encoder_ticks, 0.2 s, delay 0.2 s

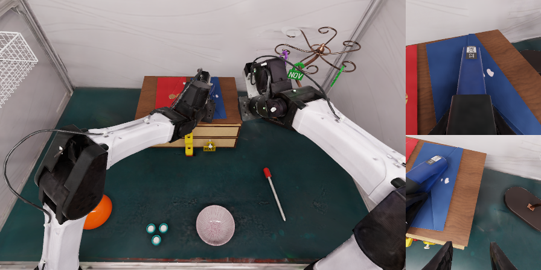R joints 21 98 88 -36 8 4, 450 -157 222, 69 11 -71, 22 -97 7, 43. L joints -37 123 96 -2 -17 -10, 517 -26 165, 83 -26 -48, -30 -95 0, 34. Camera -20 -4 688, 61 -3 -79, 0 -100 3
2291,3160,3049,1634,2142,2092,43,1628,3446,3136,2020,1858,1938,34

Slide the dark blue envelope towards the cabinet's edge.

2291,3160,3049,1634,2142,2092,44,1638,3370,3170,1893,1873,1957,0
